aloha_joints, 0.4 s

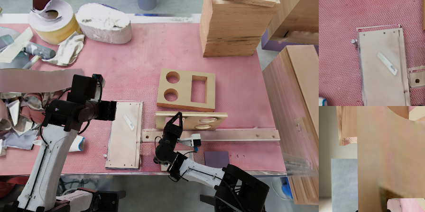R joints 62 112 56 56 83 89, 334 -32 188, 94 -34 0, -1 0 -100, 24. L joints -10 85 93 -73 0 -5, 332 255 247, 41 -6 -91, -8 -100 3, 83. Camera 77 40 917, 38 1 -93, 4 -100 1
[-0.172, 1.489, 1.620, -1.270, -0.006, -0.096, 0.88, 1.091, 1.951, 0.974, 0.984, 1.442, 1.555, 0.25]

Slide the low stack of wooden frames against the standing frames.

[-0.390, 1.819, 1.774, -1.082, -0.113, -0.334, 0.76, 1.124, 1.915, 0.920, 0.980, 1.491, 1.502, 0.00]
